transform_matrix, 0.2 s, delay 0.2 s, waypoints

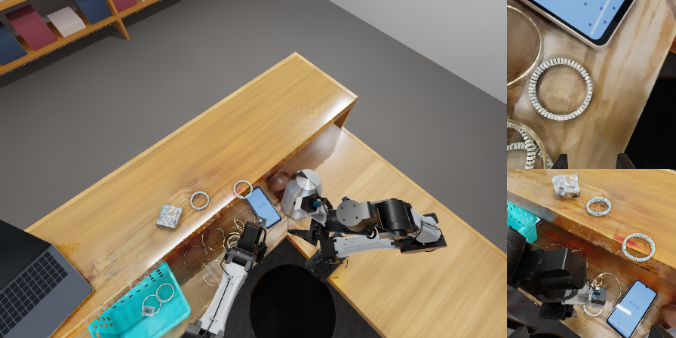R 146 -204 386, 72 47 -52, 54 -84 -1, 79. L 207 -114 74, 12 -38 -92, -92 -39 4, 34. Camera 68 21 1092, 34 -30 -89, -67 -75 0
right matrix: 0.439 0.541 0.718 0.146 0.275 -0.841 0.466 -0.204 0.856 -0.007 -0.518 0.386; gripper: 0.079
left matrix: 0.370 -0.921 0.119 0.207 -0.842 -0.387 -0.375 -0.114 0.392 0.039 -0.919 0.074; gripper: 0.034

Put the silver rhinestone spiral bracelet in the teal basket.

right matrix: 0.439 0.542 0.716 0.147 0.277 -0.840 0.466 -0.203 0.854 -0.006 -0.520 0.385
left matrix: 0.376 -0.911 0.170 0.213 -0.832 -0.412 -0.371 -0.126 0.408 -0.002 -0.913 0.077
